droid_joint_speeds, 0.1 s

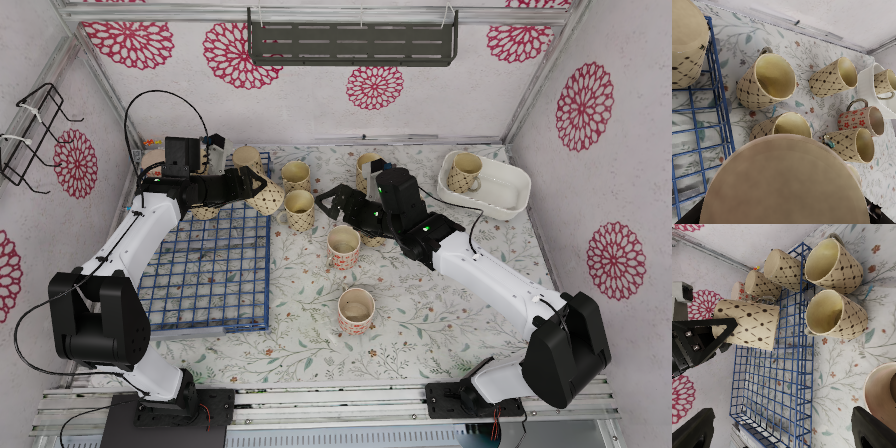R joints 34 85 65 -11 -16 54, 346 -18 242, 54 69 -49, 10 -62 -78, 92. L joints -5 97 77 -30 31 -19, 433 174 205, 52 -57 -64, -17 -80 57, 75. Camera -104 0 913, 52 -2 -85, -3 -100 1

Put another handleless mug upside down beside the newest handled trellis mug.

[0.23, 0.18, 0.28, -0.60, 0.54, -0.14, 0.00, -0.03, 0.17, 0.27, -0.33, -0.50, 0.51, 0.62]
